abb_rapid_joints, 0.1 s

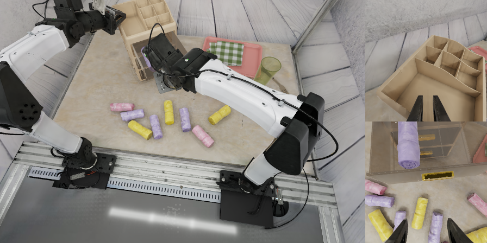R joints 57 95 88 -49 18 23, 276 20 219, 54 27 -79, 47 -88 2, 53. L joints 0 92 76 -7 26 12, 484 228 292, 82 -45 -34, -48 -87 -2, 13. Camera -102 -77 708, 42 6 -91, 14 -99 0
T_ROB_R: MoveAbsJ [57.1,95.4,87.6,-49.0,18.3,23.1], vmax, fine, tool0;
T_ROB_R: g_MoveTo 52.6;
T_ROB_L: MoveAbsJ [0.0,91.9,75.8,-7.2,26.1,11.9], vmax, fine, tool0;
T_ROB_L: g_MoveTo 12.8;

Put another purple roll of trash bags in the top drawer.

T_ROB_R: MoveAbsJ [60.2,87.5,65.8,-38.1,23.4,34.2], vmax, fine, tool0;
T_ROB_R: g_MoveTo 59.2;
T_ROB_L: MoveAbsJ [0.2,93.0,74.9,-8.5,25.4,11.6], vmax, fine, tool0;
T_ROB_L: g_MoveTo 11.9;
